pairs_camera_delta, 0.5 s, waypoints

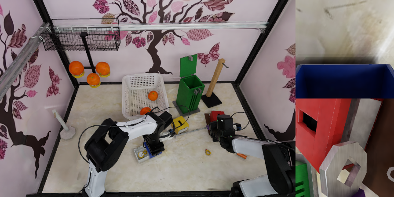R 356 153 939, 5 -13 99, 21 97 12, 24. L 27 253 880, 1 65 76, 42 68 -60, 72. Camera 873, -1 -65 -76

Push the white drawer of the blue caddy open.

R: position x=+1 y=+6 z=+3 rotation rx=-1.2 ry=+0.8 rz=-0.6 grip=-24 | L: position x=+1 y=-2 z=+1 rotation rx=-0.4 ry=-17.4 rz=-19.8 grip=-11
